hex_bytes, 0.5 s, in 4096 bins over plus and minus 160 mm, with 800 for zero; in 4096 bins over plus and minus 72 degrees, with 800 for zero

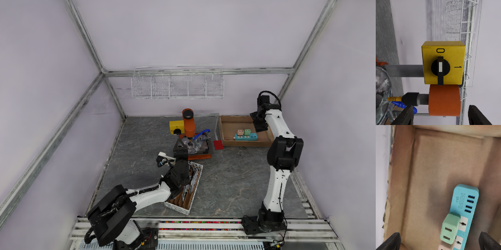R 425 740 648, 18 90 39, 18 36 -92, 81. L -52 648 437, -11 1 99, 1 -100 2, 56. Camera 882, -1 75 66, 100 2 0

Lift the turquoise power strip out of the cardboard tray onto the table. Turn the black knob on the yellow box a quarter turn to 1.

84C7C182A7BC7CC8752D57FF8037FB80080080065C
